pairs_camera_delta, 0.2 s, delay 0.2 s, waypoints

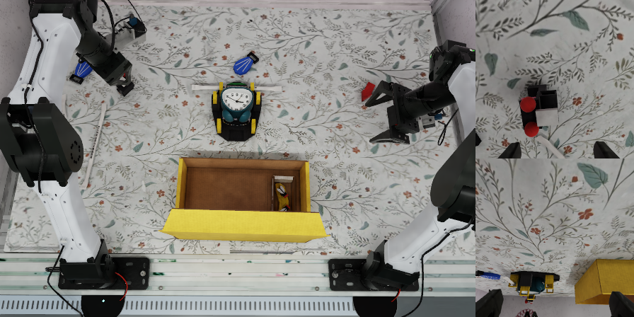R 315 -86 837, -53 26 81, -1 95 -31, 91. L -284 -206 861, 13 20 97, 70 68 -24, 54. Camera 867, 1 -31 -95

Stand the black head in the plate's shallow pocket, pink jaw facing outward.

R: position x=+0 y=+0 z=+0 rotation rx=-0.5 ry=+0.2 rz=+0.0 grip=+1 | L: position x=-13 y=+0 z=+1 rotation rx=+0.9 ry=-0.7 rz=-1.3 grip=-1
